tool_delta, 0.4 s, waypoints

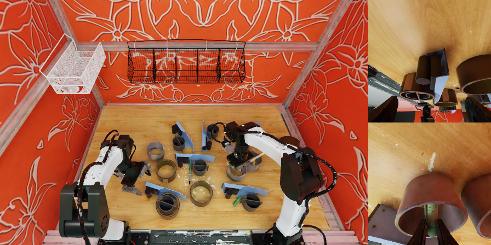R 249 830 418, 8 99 -12, 86 -1 51, 16. L -168 801 330, 39 91 -13, 31 0 95, 88. Camera 894, 0 77 64, 100 0 0

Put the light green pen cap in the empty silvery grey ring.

R497500519500498499484 L500500500500500500501
